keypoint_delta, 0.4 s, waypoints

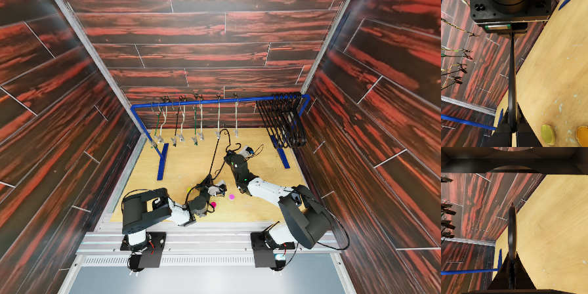R 49 617 452, -22 25 94, 52 84 -11, 4. L -62 669 326, 16 2 99, 49 86 -10, 4. Camera 796, 0 79 62, 100 0 0

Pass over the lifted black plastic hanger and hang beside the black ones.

R499500502503504500498496501 L500500499498496501502503500
